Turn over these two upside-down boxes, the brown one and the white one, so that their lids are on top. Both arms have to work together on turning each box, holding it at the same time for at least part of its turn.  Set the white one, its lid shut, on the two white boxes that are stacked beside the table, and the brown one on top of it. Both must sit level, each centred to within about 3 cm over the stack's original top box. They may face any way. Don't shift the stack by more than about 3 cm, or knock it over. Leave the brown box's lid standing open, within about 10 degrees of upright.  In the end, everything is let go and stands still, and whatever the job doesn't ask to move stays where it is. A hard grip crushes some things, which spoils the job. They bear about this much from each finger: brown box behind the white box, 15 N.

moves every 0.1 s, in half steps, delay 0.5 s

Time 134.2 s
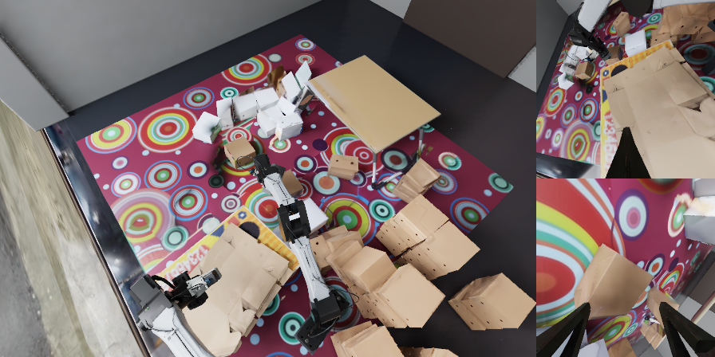C560 R512786417532584544535447577091 L453724296543565563554537425000

R487566485496496493500
R502586483491498495500
R518598478487500493500
R521588481487500493500
R521568487491500495500
R520552494496500496500
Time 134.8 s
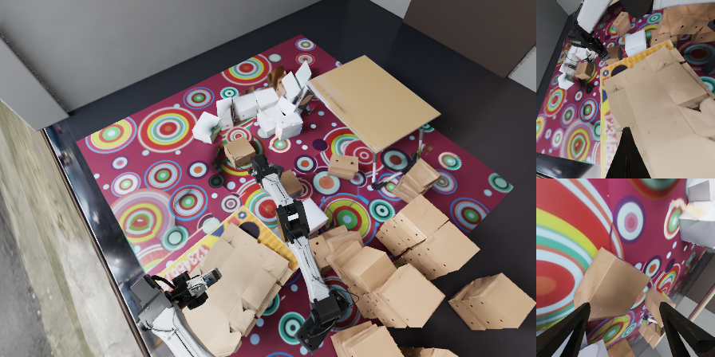C560 R510785418532582547534444575091 L453724296543565563554537425000

R518546495496500496500
R521548487491500495500
R521554484489500495500
R519554485491500495500
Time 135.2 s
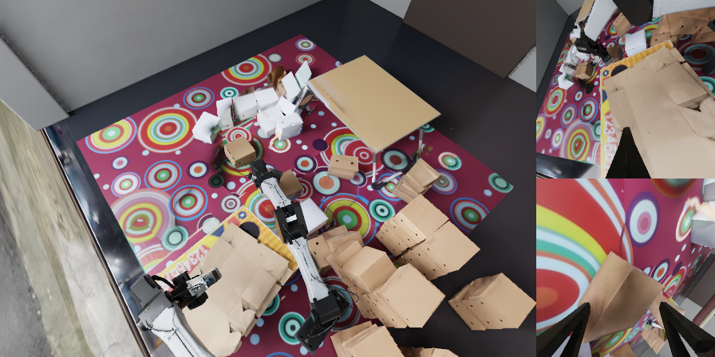C560 R510795416533583545533445577091 L453724296543565563554537425000

R518552487491500495500
R519548485493500496500
R519544485493500496500
R519542482490500496500
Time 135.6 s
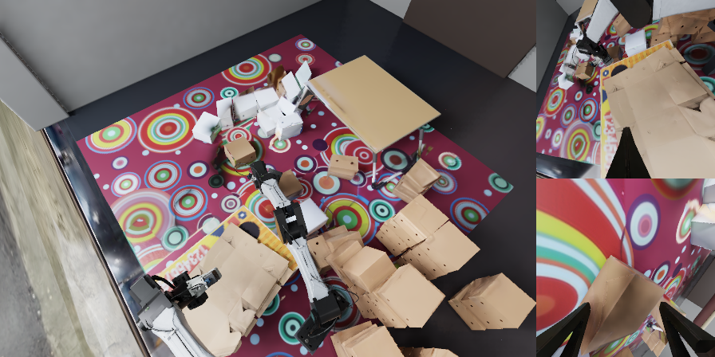C560 R509797417532582547532444576091 L453724296543565563554537425000

R522542477487500493500
R521540478489500495500
R521542478489500495500
R519540480489500495500
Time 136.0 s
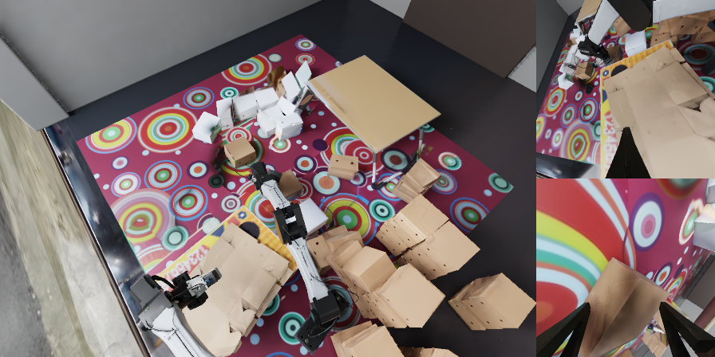C560 R509799418532582548532443576091 L453724296543565563554537425000

R515534481490500496500
R508524486491500497500
R501508493
R500506497
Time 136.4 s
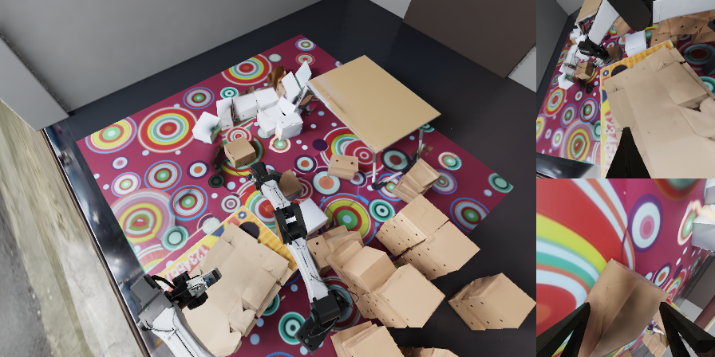C560 R510799418532582548532443576091 L453724296543565563554537425000

R500506497
R499506499
R499506499
R499506499
